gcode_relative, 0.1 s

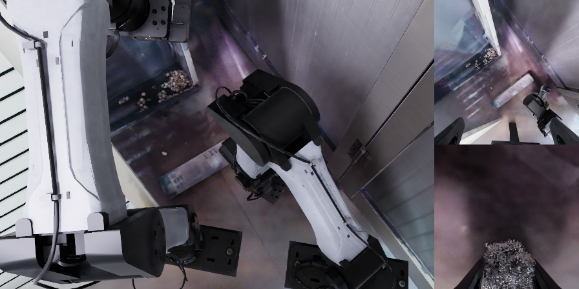R 194 15 15, 19 -11 -98, -40 -92 2, 53. L 276 204 502, 45 2 -89, 5 -100 0, 95. Camera -46 1 912, 34 17 -93, 18 -98 -11

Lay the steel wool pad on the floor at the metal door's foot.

T1 G91 G1 X0.0 Y0.0 Z0.0 A0.0 B0.0 C0.0 S45.6
